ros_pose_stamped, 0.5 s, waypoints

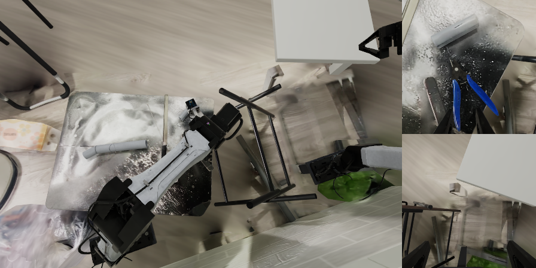R 280 -442 320, 48 1 -88, 0 -100 -1, 95. L 261 35 63, 34 3 -94, 11 -99 1, 29. Camera 101 90 749, 22 -7 -97, -32 -95 0
right_pose: {position: {x: 0.2802, y: -0.4423, z: 0.3198}, orientation: {x: -0.969, y: 0.003, z: -0.246, w: 0.004}}
right_gripper: {position: 0.0946}
left_pose: {position: {x: 0.2612, y: 0.0353, z: 0.0631}, orientation: {x: -0.984, y: -0.054, z: -0.171, w: 0.005}}
left_gripper: {position: 0.0286}

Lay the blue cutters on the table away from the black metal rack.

left_pose: {position: {x: 0.2591, y: 0.0418, z: 0.0560}, orientation: {x: -0.986, y: -0.052, z: -0.158, w: 0.012}}
left_gripper: {position: 0.0273}
